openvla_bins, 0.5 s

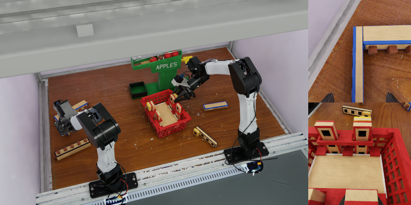R 100 -22 1442, -78 61 13, -42 -68 61, 31. L -417 105 1387, -47 11 88, 76 -46 46, 57. Camera 1164, 1 -67 -74

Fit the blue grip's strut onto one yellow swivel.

128 128 128 128 128 128 0 114 131 145 133 127 127 158
